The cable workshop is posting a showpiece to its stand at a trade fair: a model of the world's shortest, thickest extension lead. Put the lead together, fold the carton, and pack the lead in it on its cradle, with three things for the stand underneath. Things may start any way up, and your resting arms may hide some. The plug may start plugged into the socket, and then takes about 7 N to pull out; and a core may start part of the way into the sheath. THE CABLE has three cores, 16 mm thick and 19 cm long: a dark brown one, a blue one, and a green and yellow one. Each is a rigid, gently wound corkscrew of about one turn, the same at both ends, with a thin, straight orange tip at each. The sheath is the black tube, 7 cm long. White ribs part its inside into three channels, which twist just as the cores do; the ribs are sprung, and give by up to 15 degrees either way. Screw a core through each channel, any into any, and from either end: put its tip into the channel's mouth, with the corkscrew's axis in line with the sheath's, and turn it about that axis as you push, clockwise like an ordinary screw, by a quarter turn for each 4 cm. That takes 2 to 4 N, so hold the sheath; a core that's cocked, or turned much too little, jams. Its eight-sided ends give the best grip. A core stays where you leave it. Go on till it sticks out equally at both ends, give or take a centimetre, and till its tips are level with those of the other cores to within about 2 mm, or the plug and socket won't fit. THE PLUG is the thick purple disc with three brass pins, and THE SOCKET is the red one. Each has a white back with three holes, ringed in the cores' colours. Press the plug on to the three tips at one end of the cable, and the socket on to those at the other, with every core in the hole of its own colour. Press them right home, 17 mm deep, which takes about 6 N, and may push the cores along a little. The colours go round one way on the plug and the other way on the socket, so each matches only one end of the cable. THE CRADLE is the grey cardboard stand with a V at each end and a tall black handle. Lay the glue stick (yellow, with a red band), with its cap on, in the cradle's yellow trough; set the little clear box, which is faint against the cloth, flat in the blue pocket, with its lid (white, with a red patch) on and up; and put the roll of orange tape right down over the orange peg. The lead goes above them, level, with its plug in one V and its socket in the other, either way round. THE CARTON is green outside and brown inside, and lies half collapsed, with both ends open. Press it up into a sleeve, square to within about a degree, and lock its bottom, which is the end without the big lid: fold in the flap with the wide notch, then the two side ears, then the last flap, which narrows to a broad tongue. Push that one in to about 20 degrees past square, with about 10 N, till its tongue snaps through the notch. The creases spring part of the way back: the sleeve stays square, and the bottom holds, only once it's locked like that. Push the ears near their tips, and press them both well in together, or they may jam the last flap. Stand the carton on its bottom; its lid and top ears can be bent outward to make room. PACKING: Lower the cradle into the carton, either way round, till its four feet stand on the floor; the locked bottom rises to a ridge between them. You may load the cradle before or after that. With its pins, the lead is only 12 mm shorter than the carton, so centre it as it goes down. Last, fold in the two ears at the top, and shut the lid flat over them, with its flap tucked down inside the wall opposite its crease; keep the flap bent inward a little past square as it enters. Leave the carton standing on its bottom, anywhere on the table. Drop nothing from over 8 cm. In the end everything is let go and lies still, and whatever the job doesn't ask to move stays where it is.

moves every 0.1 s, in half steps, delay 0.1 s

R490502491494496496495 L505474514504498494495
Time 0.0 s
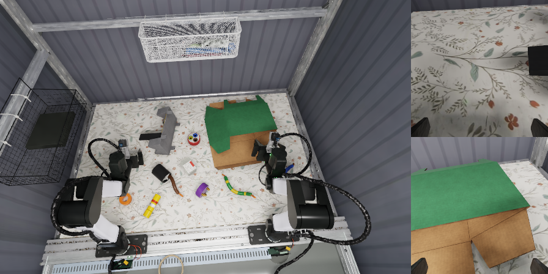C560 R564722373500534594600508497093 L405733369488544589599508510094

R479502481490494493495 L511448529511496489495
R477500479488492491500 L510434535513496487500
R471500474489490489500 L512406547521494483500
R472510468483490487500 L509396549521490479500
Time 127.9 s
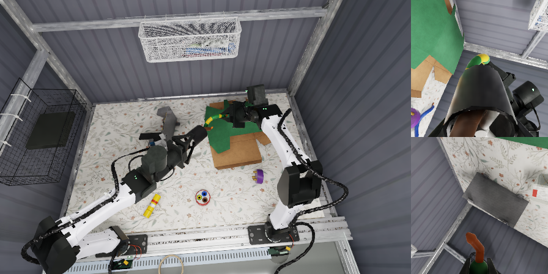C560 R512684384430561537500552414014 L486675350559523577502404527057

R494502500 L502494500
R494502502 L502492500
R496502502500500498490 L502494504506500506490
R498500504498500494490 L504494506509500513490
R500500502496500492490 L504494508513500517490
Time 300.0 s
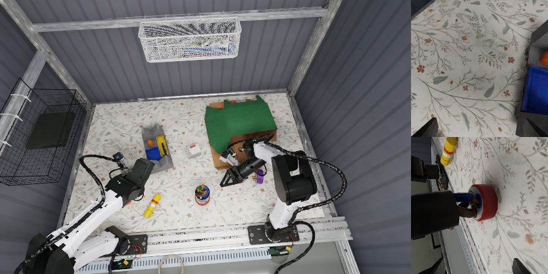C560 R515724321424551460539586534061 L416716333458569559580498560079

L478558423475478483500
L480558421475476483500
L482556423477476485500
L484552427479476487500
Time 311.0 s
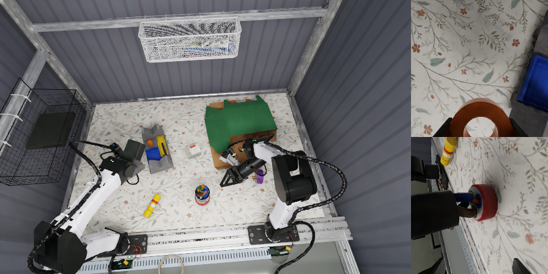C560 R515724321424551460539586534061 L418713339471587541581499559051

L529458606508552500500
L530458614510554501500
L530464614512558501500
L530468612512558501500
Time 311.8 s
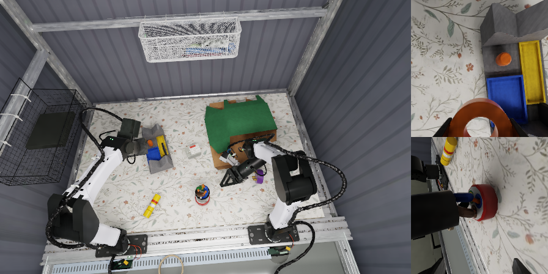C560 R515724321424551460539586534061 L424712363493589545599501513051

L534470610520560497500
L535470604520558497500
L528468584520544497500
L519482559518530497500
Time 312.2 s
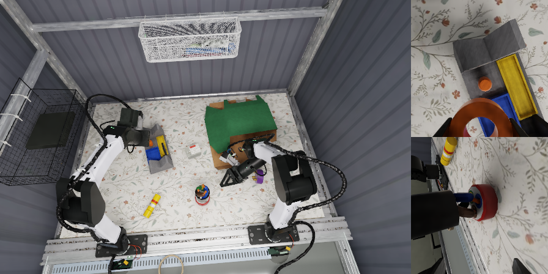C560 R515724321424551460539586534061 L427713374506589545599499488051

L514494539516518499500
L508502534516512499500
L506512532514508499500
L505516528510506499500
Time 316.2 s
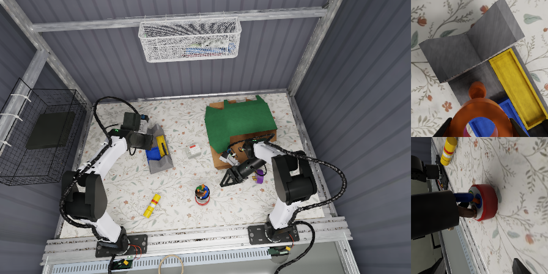C560 R515724321424551460539586534061 L428724373510590542598499480051

L502510544520502499500
L500510540518502499500
L500508538516502499500
L500500538516502499500
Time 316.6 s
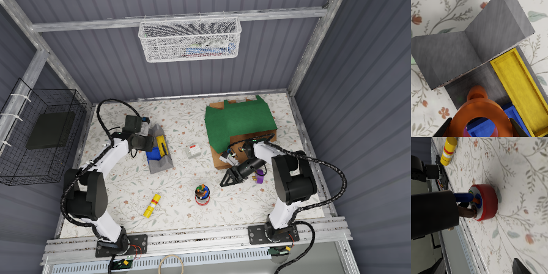C560 R515724321424551460539586534061 L428727374510589545598499479051

L498502534514502499500
L498504530512502499500
L499504528510500499500
L497504526508500498500
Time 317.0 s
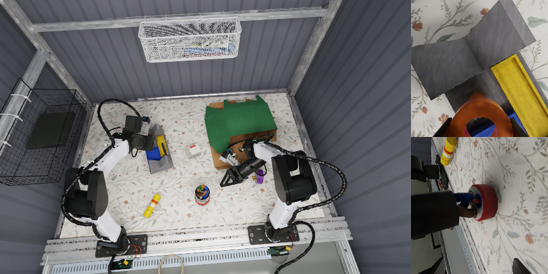C560 R515724321424551460539586534061 L429727376510588547598500479051

L497498522508500498500
L497492522508500500500
L497492522508500500500
L497492522508500500500
L497492522508500500500
L497492520508500500500
L497492520508500500500
L497492520508500500500
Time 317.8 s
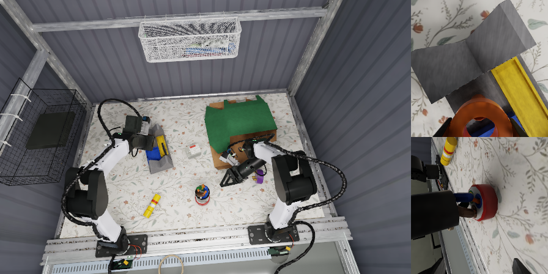C560 R515724321424551460539586534061 L429727376510587547598500479051

L497492518508500500500
L497492518508500500500
L499492518508500500500
L499492518508500498500
L499492518508500498500
L497492516506500498500
L497492516506500500500
L499492516506500500500
L499492516506500500500
L499492516506500500500
L499492516506500500500
L499492520506500500500
L501492522506500500500
L501492522
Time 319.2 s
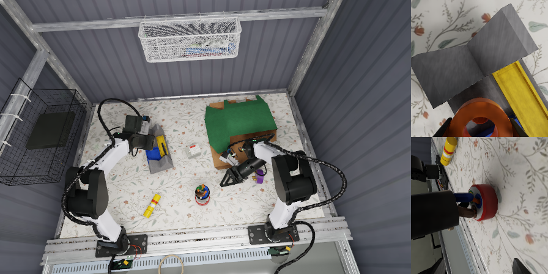C560 R515724321424551460539586534061 L428727378510587548598500479051

L501492520
L501490516
L501486514506500498500
L501482512506500498500
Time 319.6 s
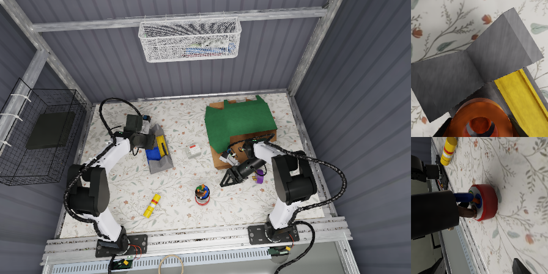C560 R515724321424551460539586534061 L429728379510587548598500479051

L501482512506500498500
L499482512506500498500
L499482512506500498500
L499482514506500500500
L499482512506500500500
L499482512506500500500
L499484510506500498500
L501484510506500498500
L501484510506500498500
L499484510506500500500
L501484510506500500500
L499484510506500500500
L501484510506500498500
L501484510506500498500
L501486510506500498500
L501484510506500500500
L500494504506498498500
L500504498506498498500
L500510498506498498500
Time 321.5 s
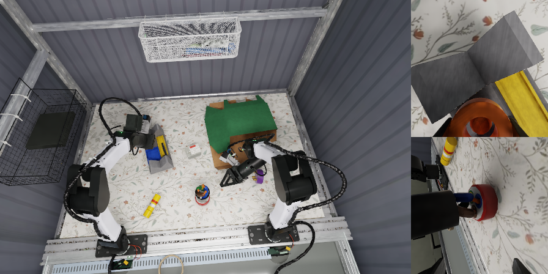C560 R515724321424551460539586534061 L428728379510587548598500479051

L500514498
L502508502506500498500
L502508504
L502512502
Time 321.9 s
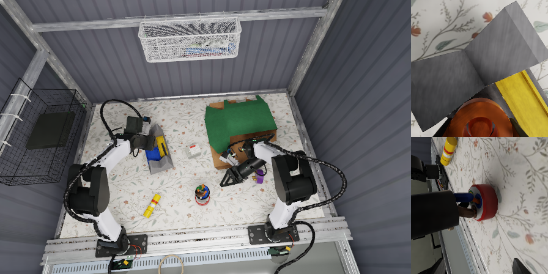C560 R515724321424551460539586534061 L428731379510587549598500479051

L500514502
L500516502
L500518502
L500518500
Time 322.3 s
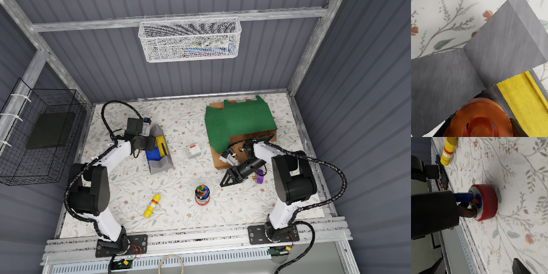C560 R515724321424551460539586534061 L428733379510586549598500479051

L500516500500498500500
L500510500
L500504500
hold
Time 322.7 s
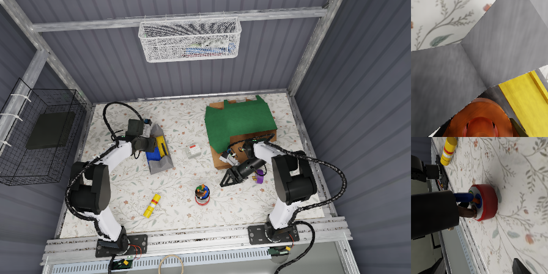C560 R515724321424551460539586534061 L428735378510587549598500479051

hold
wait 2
L502500498502500498514
L502500498502500498510
L502500498500500498505
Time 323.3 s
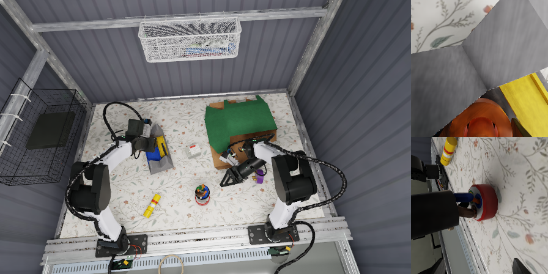C560 R515724321424551460539586534061 L428735379510586550598500479062

L500500496
L500500494
L500500494
L500500494
L500500494
L500500494
L500474498502500500500
L502448502
L502424500
L502402500
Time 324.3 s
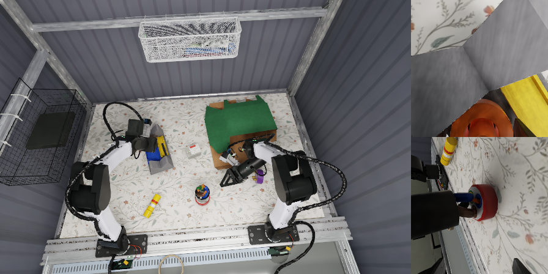C560 R515724321424551460539586534061 L428734378510587548598500479061

L502386504508500498500
L502382502508500498500
L500404498
L500424494
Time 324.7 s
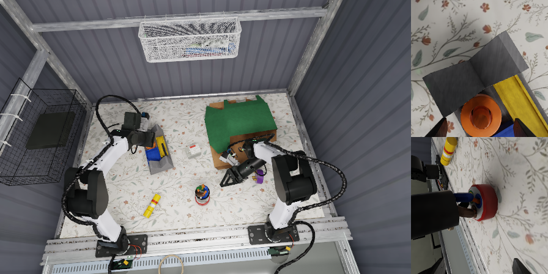C560 R515724321424551460539586534061 L428720380510586550598500479061

L500448492
L500460494
L500468498
L500472502504500498500
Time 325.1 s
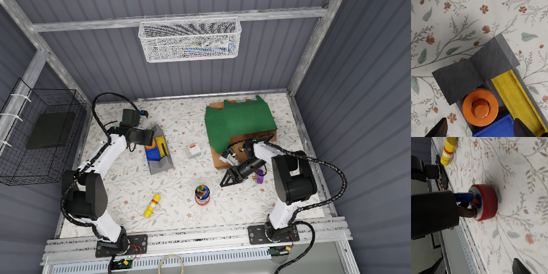C560 R515724321424551460539586534061 L428719378510587548598500479061

L502476504
L502478504
L500478504
L502478504
L502478504
L502478504
L502478504
L502478504
L500478504
L500478504
L500480504
L500484504
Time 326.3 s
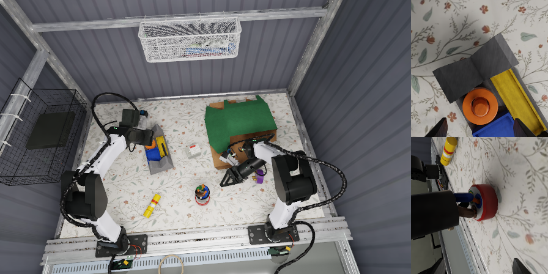C560 R515724321424551460539586534061 L428718378510587548598500479061

L502486504
L502486504
L500488504
L500490504
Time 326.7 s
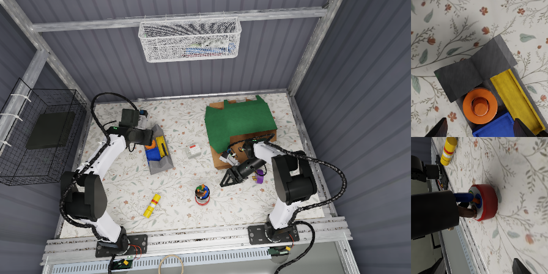C560 R515724321424551460539586534061 L428717378510587549598500479061

L500490504
L500490504
L500490504
L502492504
L502494502
L502496502
hold
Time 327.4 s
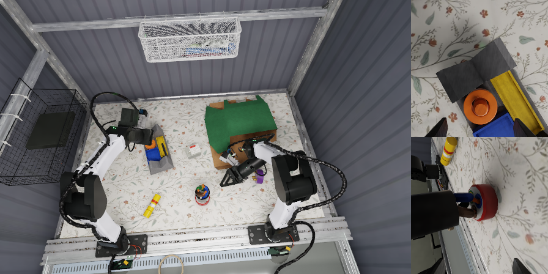C560 R515724321424551460539586534061 L428716378511586550598500479061

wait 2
L503480476496502508500
L505460450491504514500
L504458424485508515500
L505466408481510517500
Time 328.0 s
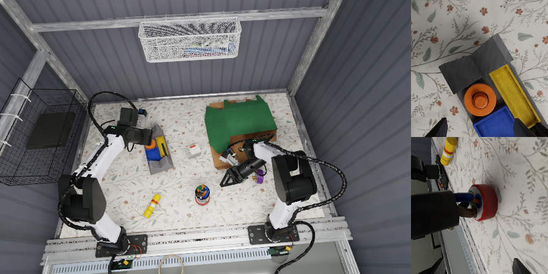C560 R515724321424551460539586534061 L429711374510587548598501479061

L503488398477512519500
L498510422477508517500
L500518418477510517500
L501520408477510517500
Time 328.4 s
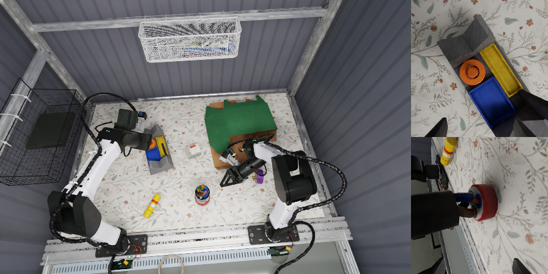C560 R515724321424551460539586534061 L430704364508589544597504475061

L503518398477512517500
L510520390479514515500
L510528392479512513500
L508538394477512513500
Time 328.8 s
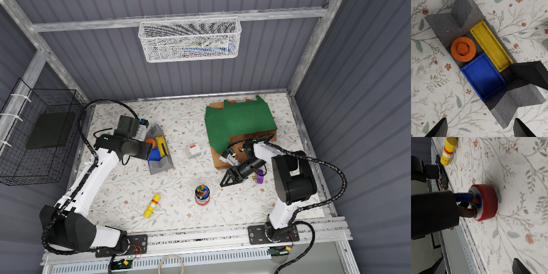C560 R515724321424551460539586534061 L433702350508591540595506468061

L509552398475510511500
L509560402476508509500
L509566404476508509500
L513572409476506507500
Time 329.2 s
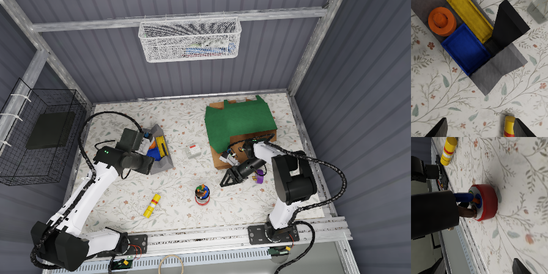C560 R515724321424551460539586534061 L436706336509594534592505461061

L515576413478506505500
L514576421478504503500
L512578425478502503500
L512578429478500503500
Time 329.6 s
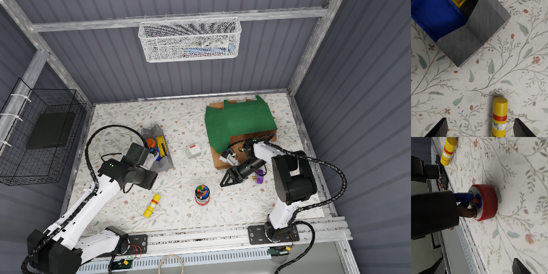C560 R515724321424551460539586534061 L439714324510596526591503458061

L512580429478500503500
L505562448482500503500
L500554454484498503500
L498550458486498505500
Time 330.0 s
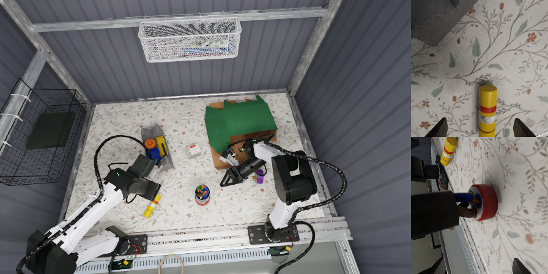C560 R515724321424551460539586534061 L441721316511597520590499457061

L494556454484498507500
L492554454484500507500
L492546462486500507500
L492542464486500507500
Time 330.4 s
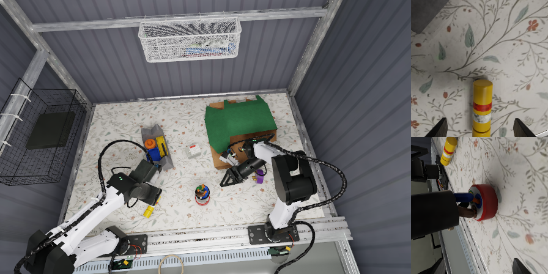C560 R515724321424551460539586534061 L441726312510598517590498457061

L492538466488500507500
L490540465486500507500
L488540465486500507500
L488536469488500507500
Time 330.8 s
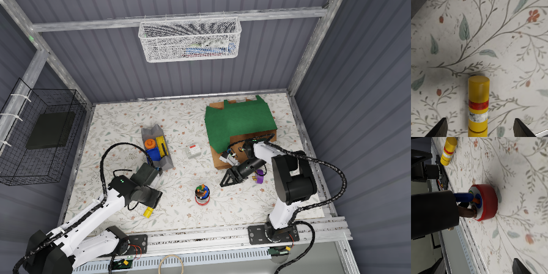C560 R515724321424551460539586534061 L441727310510598515591497458061

L489532473487500509500
L489528475489502509500
L485526479489502511500
L479526479487500513500
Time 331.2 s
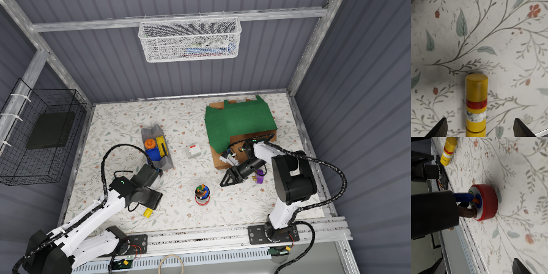C560 R515724321424551460539586534061 L442728309510598515591497458061

L479526479487500513500
L481526479487500513500
L481526477487502513500
L481526479487502513500
L481526479487502513500
L481526479487502513500
L481526477487502513500
L481526479487502513500
L481526479487502513500
L481526479487502513500
L483526477487502513500
L483526477487502513500
L481524481489500511500
L483522481489500509500
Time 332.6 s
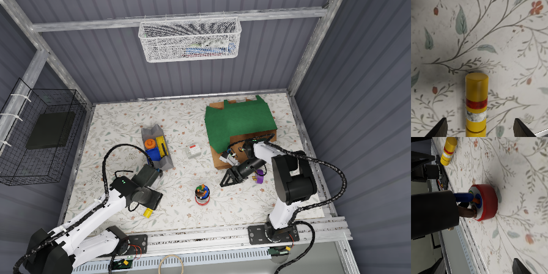C560 R515724321424551460539586534061 L441729309510599514591497458061

L483522481489500509500
L483522481491502512500
L485522481491502510500
L483522481489502509500
L483522481489500509500
L483522481489502509500
L485522481489502509500
L485522481489502509500
L485522481489502509500
L485534481489500511500
L485548483489500511500
L487556487491500510500
L490552497496500506500
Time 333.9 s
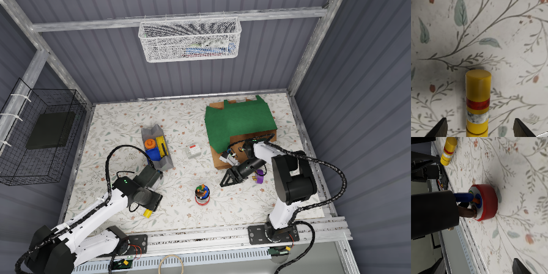C560 R515724321424551460539586534061 L440733307506599509591498458061

L494538502
L498532504
L498530502
L494532500
